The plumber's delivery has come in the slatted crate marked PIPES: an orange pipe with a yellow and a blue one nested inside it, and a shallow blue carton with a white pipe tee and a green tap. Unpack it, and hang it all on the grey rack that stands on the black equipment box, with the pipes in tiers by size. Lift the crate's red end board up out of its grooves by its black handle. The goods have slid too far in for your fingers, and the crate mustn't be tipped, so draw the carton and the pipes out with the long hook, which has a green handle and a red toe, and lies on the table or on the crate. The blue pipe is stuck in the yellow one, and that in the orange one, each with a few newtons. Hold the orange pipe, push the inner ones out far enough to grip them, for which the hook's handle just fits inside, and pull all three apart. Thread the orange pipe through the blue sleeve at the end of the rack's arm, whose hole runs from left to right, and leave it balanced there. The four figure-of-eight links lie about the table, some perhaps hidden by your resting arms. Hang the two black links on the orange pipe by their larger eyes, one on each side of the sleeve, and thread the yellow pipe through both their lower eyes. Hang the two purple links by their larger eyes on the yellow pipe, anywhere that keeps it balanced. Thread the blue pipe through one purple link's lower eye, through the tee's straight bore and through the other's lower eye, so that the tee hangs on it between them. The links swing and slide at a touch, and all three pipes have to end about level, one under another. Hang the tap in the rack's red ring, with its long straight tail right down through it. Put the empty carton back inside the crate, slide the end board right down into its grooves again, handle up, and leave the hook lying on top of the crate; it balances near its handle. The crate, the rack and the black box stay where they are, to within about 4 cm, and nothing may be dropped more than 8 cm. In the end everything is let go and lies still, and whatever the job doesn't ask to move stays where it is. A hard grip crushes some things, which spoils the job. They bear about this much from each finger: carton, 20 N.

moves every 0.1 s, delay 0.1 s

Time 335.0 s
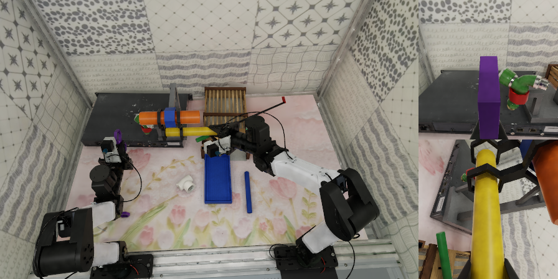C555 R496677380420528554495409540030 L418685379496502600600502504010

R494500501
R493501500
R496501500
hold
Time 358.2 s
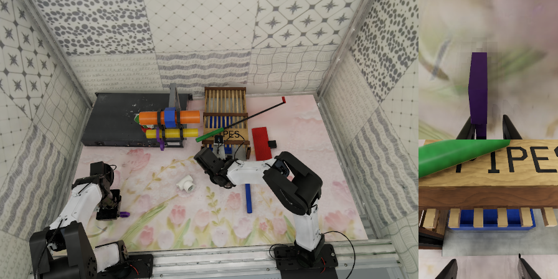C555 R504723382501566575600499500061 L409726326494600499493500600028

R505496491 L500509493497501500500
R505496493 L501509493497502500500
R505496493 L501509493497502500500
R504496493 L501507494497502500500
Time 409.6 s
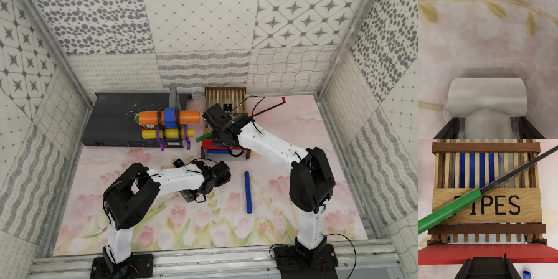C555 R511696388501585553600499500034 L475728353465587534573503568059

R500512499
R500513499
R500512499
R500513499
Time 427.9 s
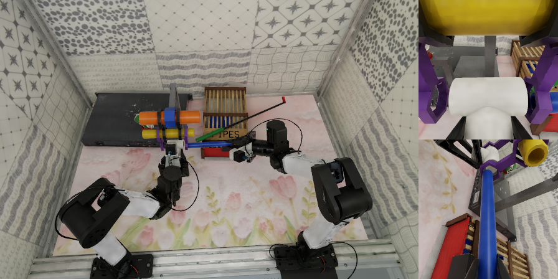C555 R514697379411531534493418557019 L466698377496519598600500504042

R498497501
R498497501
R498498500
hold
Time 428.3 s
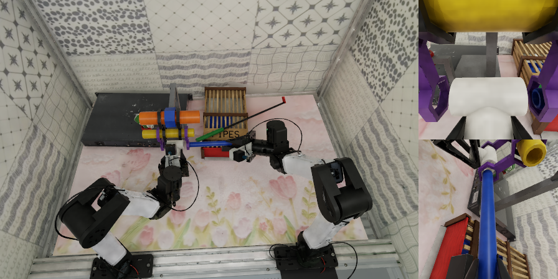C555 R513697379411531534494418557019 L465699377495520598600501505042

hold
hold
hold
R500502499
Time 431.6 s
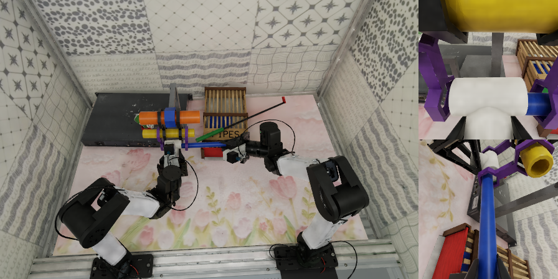C555 R508697378411530534494418557019 L464699377492520598600501508042

R500500500 L505500499
L505500499
L506500499500503499490
L505500499
L505500499
L505500499
L505500499
L505500499
R505500500 L505500499
R508500500 L505500499
R511500500500499500490 L505500499
R513499500 L504500499
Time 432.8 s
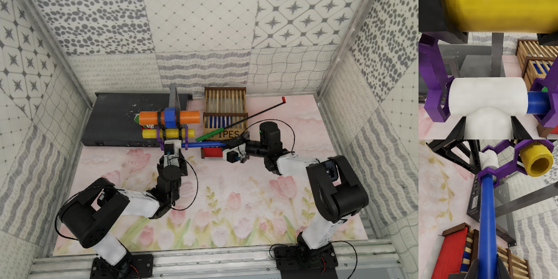C555 R508697379411530535494418557019 L464699378493520598600501507042

R513499499 L502500499
R512498499
R512497499501499499490 L496499500
R510497499 L494499501501497500490
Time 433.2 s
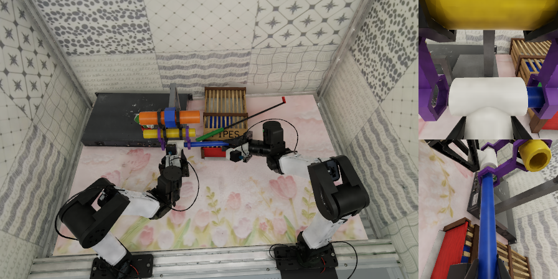C555 R511697379411530534494418557019 L466699377497520598600500503042

R508497498 L494499501501497500490
R507497497 L493499501501497500490
R507497497 L493499501501497500490
R507497497 L494499501501497500490
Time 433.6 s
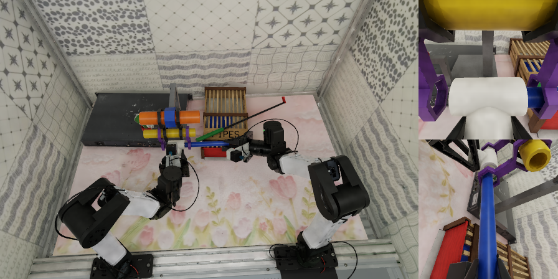C555 R511697379411530534494418557019 L467699377497520598600500503042

R506497497 L494500501500497501490
R506497498 L493502500500497501490
R505498499 L493504500499497502490
R503498499 L494504500499497502490
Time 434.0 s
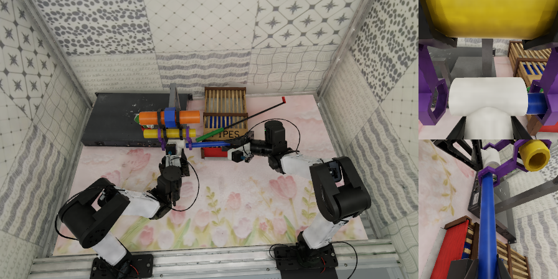C555 R512697379411531534493418557019 L467698377498519598600499502042

L495504500499497502490
L496503500
L496502500
L497502500
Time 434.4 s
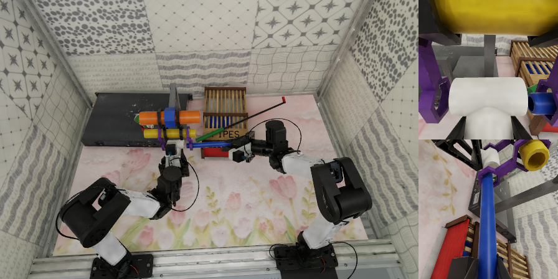C555 R513697379411531533492418557019 L466698377496519598600499504042

L499501500
hold
hold
hold
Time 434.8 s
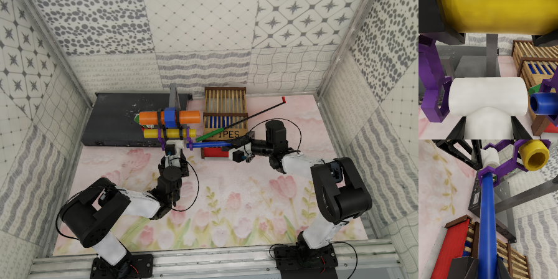C555 R513697379411531533492418557019 L465698377495519598600500505042

hold
hold
hold
hold
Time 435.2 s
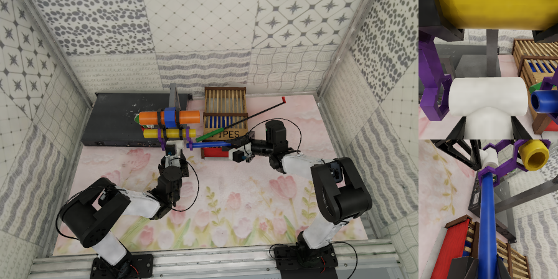C555 R513697379411531533492418557019 L465699377495520598600501505042

hold
R497499500500502501490
R494500499500503502490
R491500499500504502490
R493499500501504502490
R494498500501503501490
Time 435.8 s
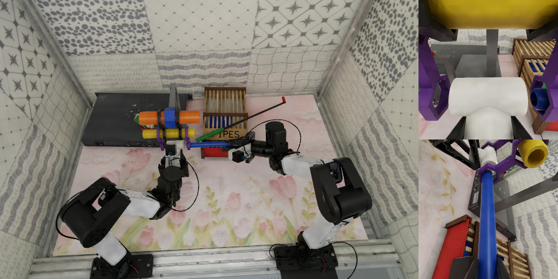C555 R512697378411531535495418558019 L465699377495520598600501505042

R496498501
R497498501
R496498500
R496498500
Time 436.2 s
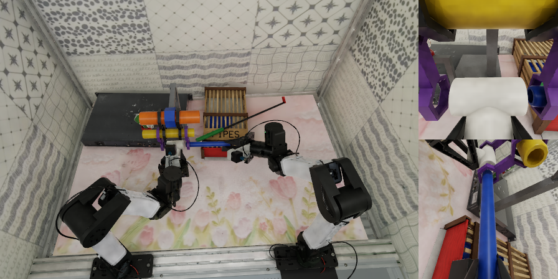C555 R512697379412530536496418558019 L465699377495520598600501505042

R497499500
hold
hold
hold
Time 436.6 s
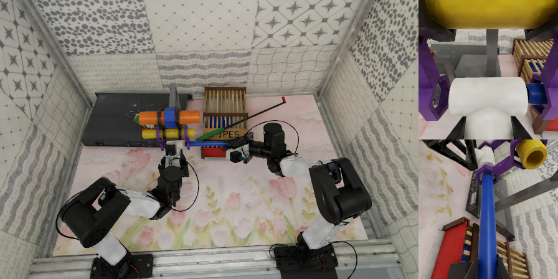C555 R511697379412530537497418557019 L465699377495520598600501505042

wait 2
R498499499500499499490 L501499500500502499490
R497498498500499497490
R498498499
R499498500
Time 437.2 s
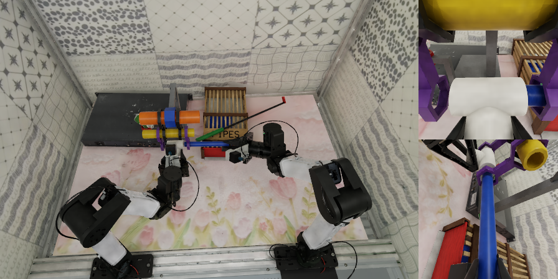C555 R511697378412530537496418557019 L466699377495520598600501505042

R500499502
R500498503
R500497503
R500497503
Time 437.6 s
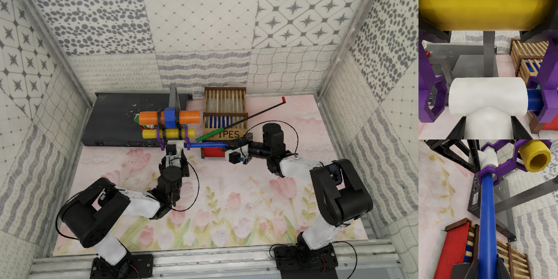C555 R511697378412531537495418557019 L466699377497520598600500503042

R500498502
hold
hold
hold
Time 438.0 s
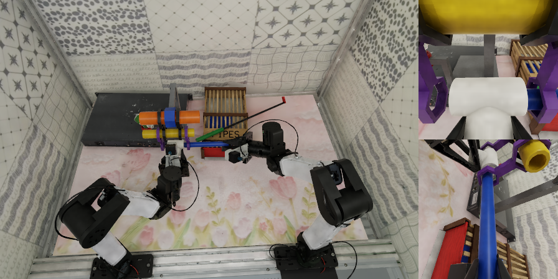C555 R510696378413532537494418557019 L466698377497519598600500503042

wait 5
R500498500
R500497500500500501490
R500497500
R500498500
R500498500
R500498500
R500498500
R500498500
R500498499
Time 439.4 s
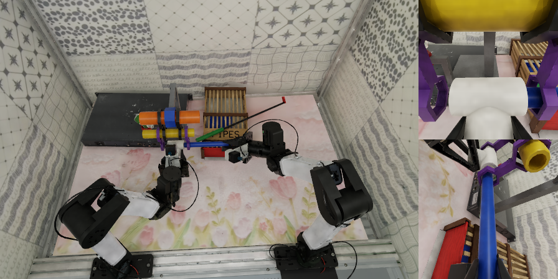C555 R510696378413532537494418557019 L466699377497520598600500503042

R499498499
hold
hold
hold
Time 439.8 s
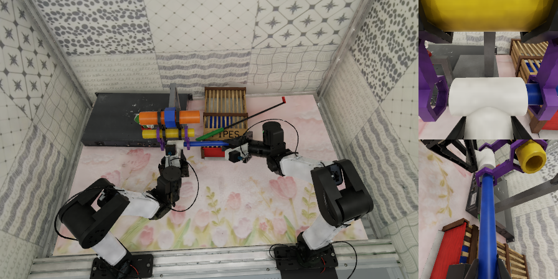C555 R510696378412531537495418557019 L466699377497520598600500503042

hold
L500499501
L501498501
L503498501
L505498500
L507498500
L509498500
L507498501
L506498501
L506498502
L506498502
L506498502
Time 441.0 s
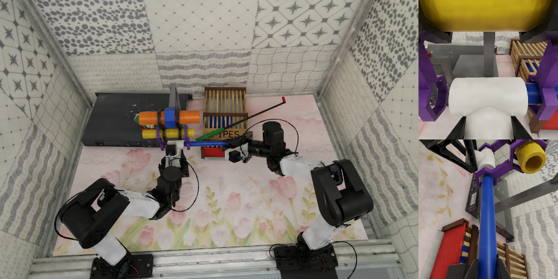C555 R510695378412531537495418557019 L466698377497520598600500503042

L505499501
L504500500
R501502500 L502501501
R501503500
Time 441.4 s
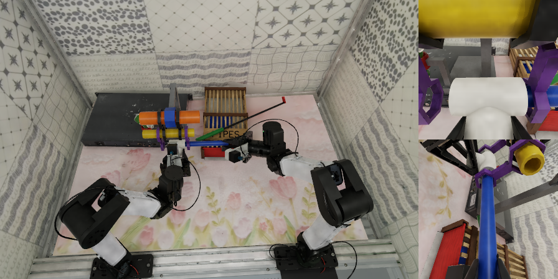C555 R510695378412531536495418556019 L468698377497520598600500503041

R501503500
R501503500
R501503500
R501502500
R501502500
R501502500
R501502500
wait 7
R496501501500501500490 L495501499500500501490
R492501503500502500490 L491502499500499502490
R486501503 L492502498
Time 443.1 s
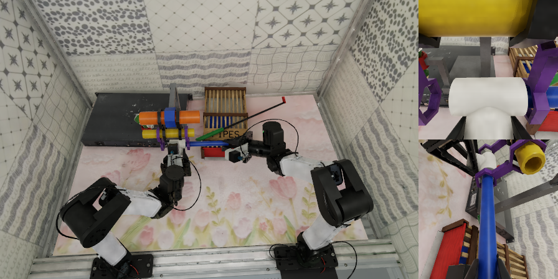C555 R510695378412531537495418557019 L468698377497520598600500503041

R481501504 L493501499
R478501505 L495499499
R477500506 L496498499
R475499506 L496498500
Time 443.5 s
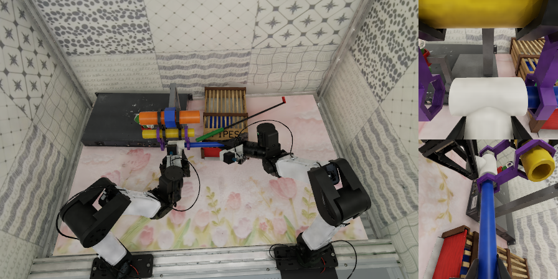C555 R505696377413532537494418557019 L467699377496521598600501504041

R476499506 L497497500
R482499506 L497497500
R484498506 L499496500
R485499505 L500496499
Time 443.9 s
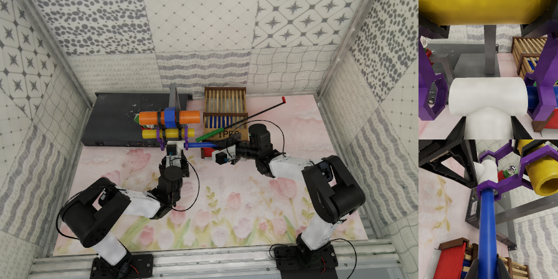C555 R499696377413532538494418557019 L466699377495521598600502504041

R484499505 L500497499
R485500505500500500490 L501497499
R486500505 L501497500
R487499505 L502497500
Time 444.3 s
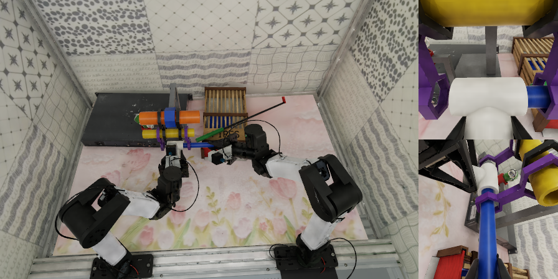C555 R496696377413532537494417556019 L465699377495520598600502504041

R487501504 L502498500
R489502504
R492502504
R494502504
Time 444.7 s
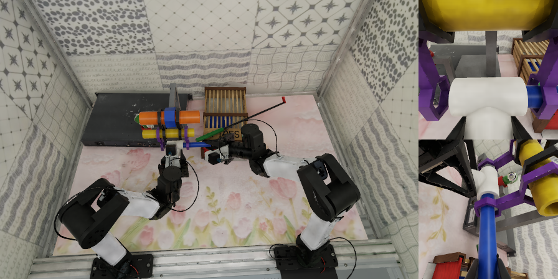C555 R494696377413532537494417556019 L465699377495520598600502504041

R495503504
R495503504
R495502504
R496502503
R498502502
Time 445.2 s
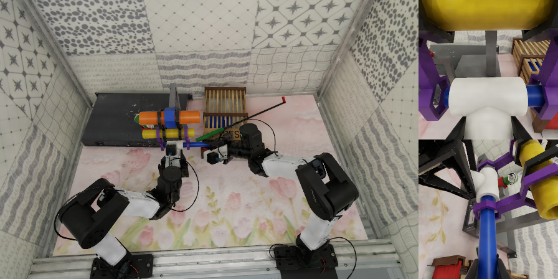C555 R492696378413531537494417556019 L465699377495520598600502504041

hold
hold
hold
hold
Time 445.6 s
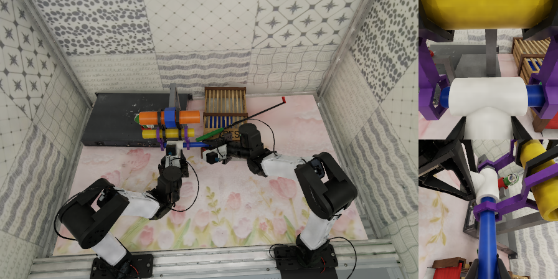C555 R492696378412532537494418556019 L465699377495520598600502504041

R498500502 L501499501501499499490
R495500502 L501498502
R495500502 L501498502
R495500502 L500498502
R494501501
R494501501
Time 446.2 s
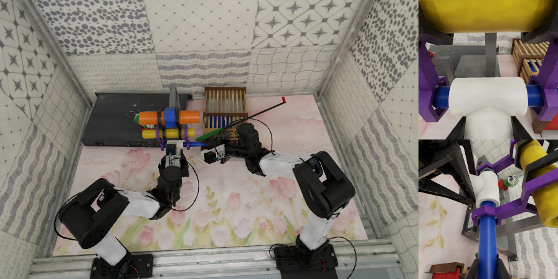C555 R490696378412531536494417556019 L466698377495520598600502504041

R497502500
R499502500
R501502500
R501502500
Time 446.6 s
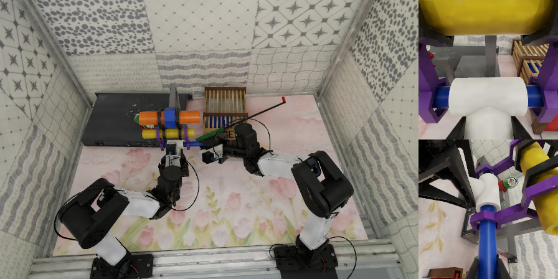C555 R489696378412531537494417556019 L466698377495520598600502505041

R501503500
R501502500
R501503500
R501502500
R501502500
R501502500
R501502500
R501502500
R501502500
R501502500
R501502500
R501502500
R501502500
R501502500
R501502500
R501502500
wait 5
R496502500 L500501500500499500490
R491502501 L499501499
R488502501 L499501500
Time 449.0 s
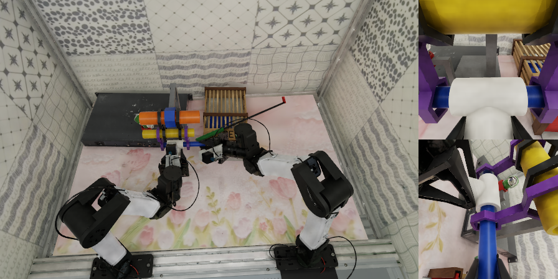C555 R488696378413531537494417556019 L465699377494520598600502505041

R486500502
R487500501 L502499500
R486500501499499500490 L504499499
R485501500 L505499499
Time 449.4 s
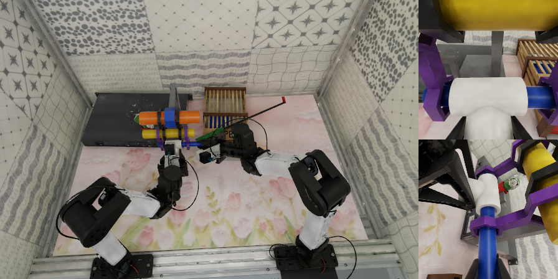C555 R486696379412532537494417556019 L464699377491520598600501509041

R483501499 L506499499
R484500498 L507499499500503500490
R486500498 L509499498500504499490
R488500497 L510500498500505499490
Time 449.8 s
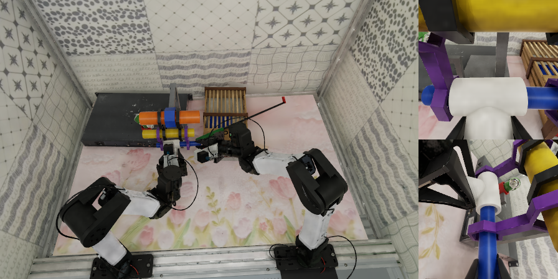C555 R485697379413532537493418556019 L462699378488519597599502512041

R489499497 L511499498500505499490
R489499497 L511499498500506499490
R489499496 L511499498500506499490
R489499496 L511499498500506499490
R490499496 L511499498500506499490
R490499496 L511499498500506499490
R487499496499500501490 L514499498500507499490
R484498495499501500490 L516499498500508499490
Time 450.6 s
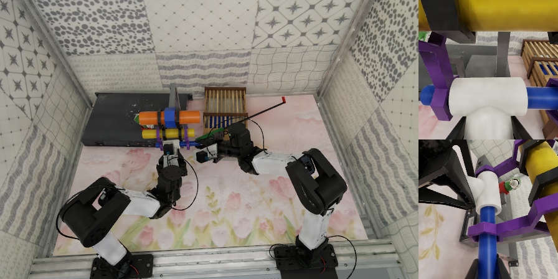C555 R484697379413532537493418556019 L462699377488519597599502512041

R482498494 L517499498500509499490
R481497494499502500490 L519499497500510499490
R483497494 L521498497500511499490
R489496496 L516498498500509499490
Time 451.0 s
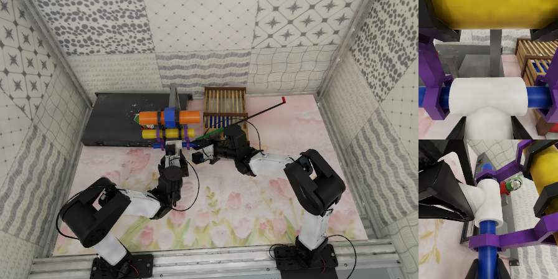C555 R481697378415534540494418556019 L465699377493520598600502506041

R494497498 L509498499500505499490
R494496498 L507498500500504499490
R494496498 L506498500500504499490
R494496498 L506498500500504499490
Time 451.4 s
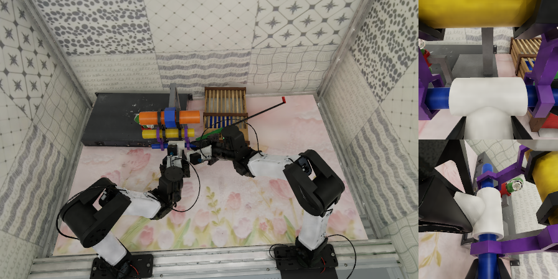C555 R480697378415534540494418557019 L467699377496520598600502503041

R494496498 L505498500500503499490
R496496498 L504498500
R497496498 L504498500
R497496499 L503497500
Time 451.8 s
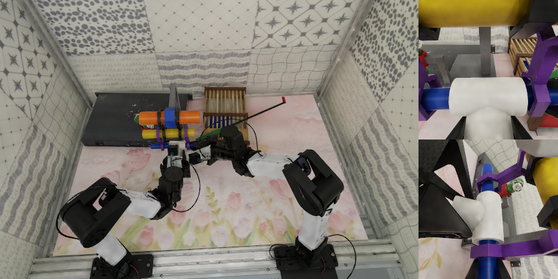C555 R480697378415534540494418558019 L468699377498520598600502502041

R498496499 L503498500
R498497499 L503498500
R498497499 L503498500
R498497499 L502498500
R498497499 L502498500
R498497499 L502498500
R498497499 L502498500
R498497499 L502498500
R499497499 L502498500
R499497499 L502498500
R499497499 L502498500
R499497499 L502498500
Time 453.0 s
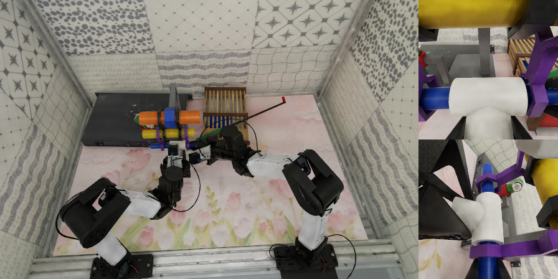C555 R479697378415534540494418558019 L468699377498521598600502502041

R499497499 L502499500
R499498499 L502499500
R499498499 L502499500
R499498499 L502499500
R499498499 L502499500
R500498499 L500499500
R502498499 L498499500
R503498499 L498499500
R505499499
R505500499
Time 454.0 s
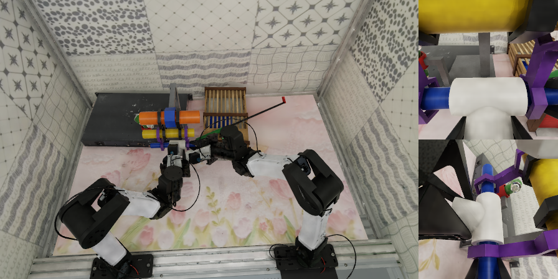C555 R479696378415533540495418557019 L468698377498520598600502501041

R505501498 L498501499
R505501498 L498501499
R505501498 L499501499
R505501498 L498502499
R505501498 L499502498500500500507
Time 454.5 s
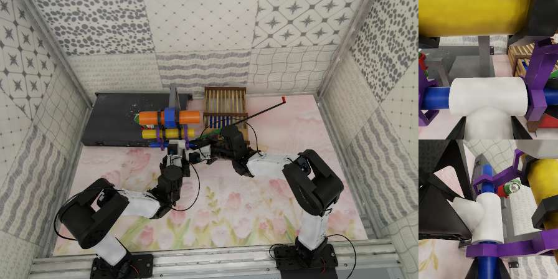C555 R479696378415533541495418557019 L468698377499520598600502501041

R505502498 L499502498
R504502497 L498502498
R503502497 L498502499
R502501498 L497502499
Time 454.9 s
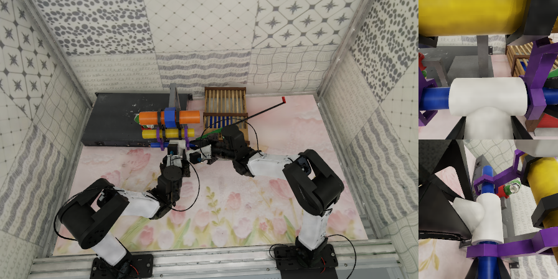C555 R480696378414533540495418557019 L468698377501520598600501499042

R502501498 L497502500500498501515
R501501499 L496502500500498501515
L493503501500496502509
L491504501499495503500
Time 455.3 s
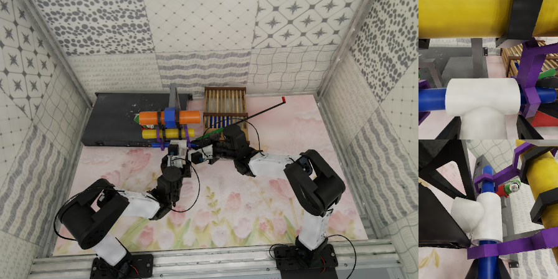C555 R481696378414533539495418557019 L470697377504519598600499496056

R499502499 L491504501499495503500
L492504501499496503500
L492504501499496503500
L492504501499496503500
L494504501499497502500
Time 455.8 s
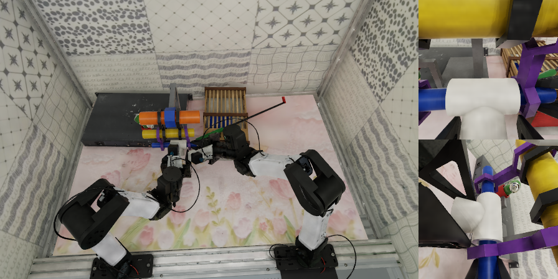C555 R481696378414532539495418556019 L469697376503519598600499497056

R500502500 L495504501499498502500
R501502501 L496504500499498502500
R501502501 L496505500499498502500
R501502501 L495504495499498502500
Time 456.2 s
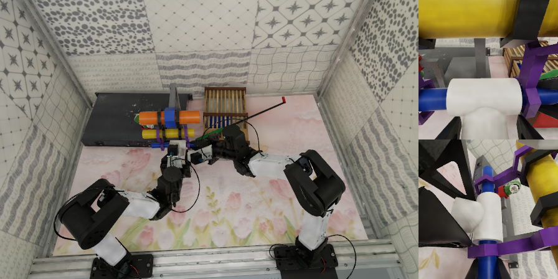C555 R480696378414533539494418556019 L469698376501519598600500499056

R501502501 L495503490499498502500
L495501483
R501498502 L496497477499499501500
R501497503 L500498472
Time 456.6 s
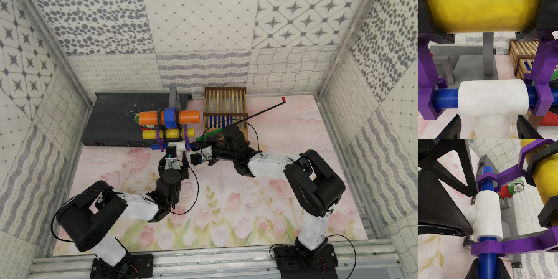C555 R480697377414534538493419558019 L466697374497518598600501502056

R501497503 L501503473497501502500
R501497503 L500509476495502503500
R501497503 L499513479495502503500
R501497503 L500513485495502503500
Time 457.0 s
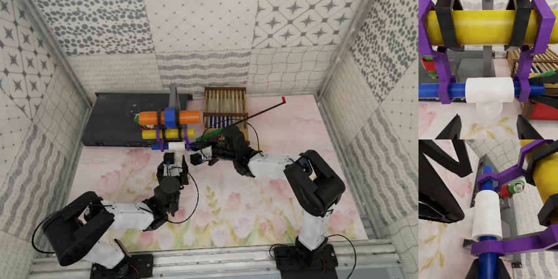C555 R480697377414535538493419558019 L466693366498516599600500502056

R501497503 L502513487495502502500
R501497503 L503512488495502502500
R501497503 L503511487496503502500
R501497503 L502510487496503502500
